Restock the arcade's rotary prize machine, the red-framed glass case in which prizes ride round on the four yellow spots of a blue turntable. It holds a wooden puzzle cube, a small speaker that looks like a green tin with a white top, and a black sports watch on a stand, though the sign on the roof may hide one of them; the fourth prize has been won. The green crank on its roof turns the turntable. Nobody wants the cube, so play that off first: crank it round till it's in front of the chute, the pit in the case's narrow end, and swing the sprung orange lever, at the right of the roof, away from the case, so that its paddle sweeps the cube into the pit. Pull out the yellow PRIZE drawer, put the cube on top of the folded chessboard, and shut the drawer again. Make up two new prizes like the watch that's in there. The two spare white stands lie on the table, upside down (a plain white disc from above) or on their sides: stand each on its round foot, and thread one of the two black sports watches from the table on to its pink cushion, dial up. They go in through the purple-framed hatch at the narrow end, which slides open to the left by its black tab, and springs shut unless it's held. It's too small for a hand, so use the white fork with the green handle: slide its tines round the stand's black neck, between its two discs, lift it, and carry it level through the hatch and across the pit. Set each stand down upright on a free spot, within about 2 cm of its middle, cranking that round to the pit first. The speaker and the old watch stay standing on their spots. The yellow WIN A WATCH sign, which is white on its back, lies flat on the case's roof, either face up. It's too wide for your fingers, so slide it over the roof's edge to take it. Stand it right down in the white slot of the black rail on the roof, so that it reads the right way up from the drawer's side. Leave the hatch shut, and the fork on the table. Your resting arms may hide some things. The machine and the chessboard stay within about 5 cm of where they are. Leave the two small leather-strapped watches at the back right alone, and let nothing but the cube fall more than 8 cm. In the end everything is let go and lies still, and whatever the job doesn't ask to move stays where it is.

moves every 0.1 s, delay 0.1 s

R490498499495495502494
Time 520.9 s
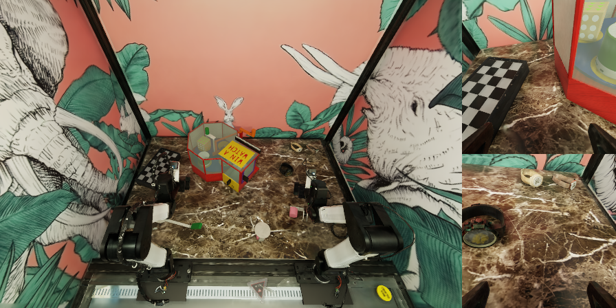C550 R599702381518546587598487487093 L436693383495536593599514500092

R480496499490490503494
R474482505491487504488
R471468513495486504490
R471466514497486504494
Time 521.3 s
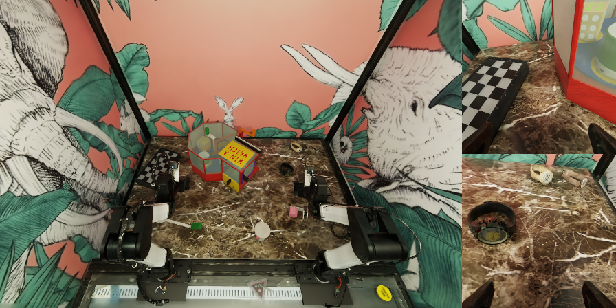C550 R593698383509551586599490495079 L436693383495536593599514500092

R478479507496490502500
R477480506496490502491 L502499499495501499493
R476476508497490502491 L504497498491503498493
R472464514499489502495 L505494497488504497500
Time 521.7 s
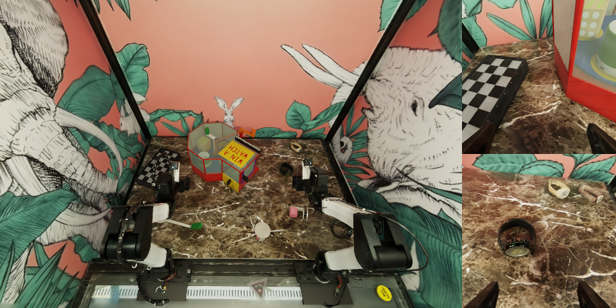C550 R587692386500554584600493505070 L437695382495540592599514499086

R478468512501491502500 L505491500491504497500
R472464514501490502493 L506474506493505496489
R465461517499488503493 L506457513493505495489
R455453524500487503489 L508437523496505495484
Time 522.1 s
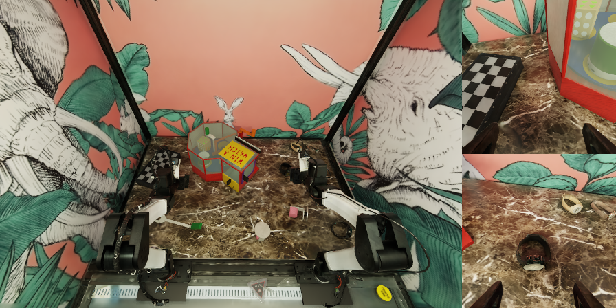C550 R579681392491552585599495513064 L438688384500546589599511494076

R450454528500487503492 L510428527498505495489
R455473521497489502494 L514448522496504495484
R461486516495492502500 L518468518493503495489
R466490513495494501500 L520484518491503495494
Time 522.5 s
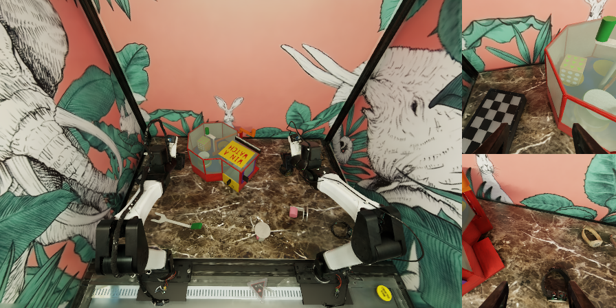C550 R563667402479550584596497526056 L441661396505541591599508491056

R474491510496496501500 L518494514492502496500
R472489512497496502500 L521494517494502497500
R470488514497496502500 L526492520495501497500
R464487517498495502500 L532490527496502497500
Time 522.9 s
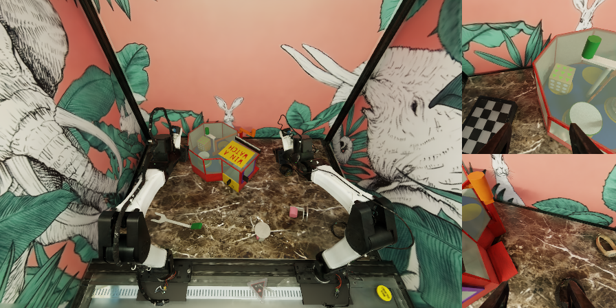C550 R555664406474551582595498531056 L448659400509546588599505487056

R472491512498497501500 L524493521497500498500
R473490511498497501500 L522495520497500498500
R473489513498497501500 L523498519497500499500
R471487516499497502500 L526496523
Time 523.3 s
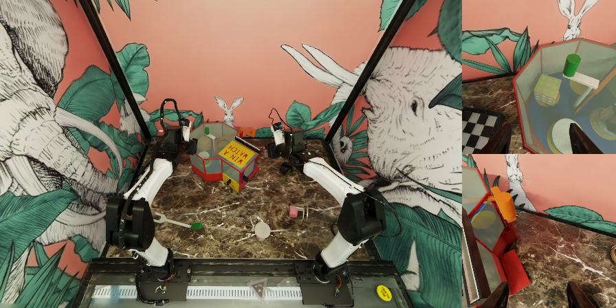C550 R544660411469551580593500536056 L458656408513547587599503484056

R473489513499497501500 L525497520498500499500
R483495507 L515499513
R486495506499499501500 L510498511499499499500
R488494506 L509497511
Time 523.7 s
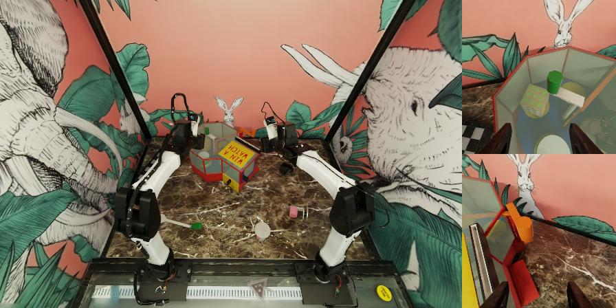C550 R538658414467552579592501539056 L463656412514548586598502483056

R487492508501499501500 L511496512500500499500
R487492507 L512497511
R489494506 L511498509
R489494506 L509498509
